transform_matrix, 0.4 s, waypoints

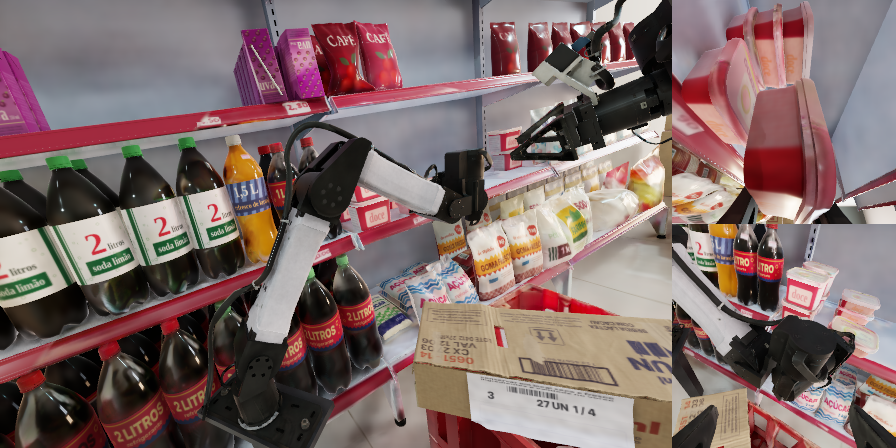R 338 -87 752, 22 93 -28, 97 -18 14, 91. L 533 81 649, 88 48 -2, 5 -5 100, 33. Camera -210 -28 813, 83 48 -28, 45 -88 -19
right matrix: -0.080 0.973 0.218 0.338 0.308 -0.184 0.934 -0.087 0.948 0.142 -0.285 0.752; gripper: 0.091
left matrix: -0.474 0.050 0.879 0.533 0.878 -0.045 0.476 0.081 0.064 0.998 -0.022 0.649; gripper: 0.033

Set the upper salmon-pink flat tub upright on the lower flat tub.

right matrix: -0.082 0.973 0.217 0.338 0.307 -0.183 0.934 -0.087 0.948 0.143 -0.284 0.752; gripper: 0.092
left matrix: -0.516 0.029 0.856 0.543 0.856 -0.019 0.517 0.094 0.031 0.999 -0.015 0.652; gripper: 0.009
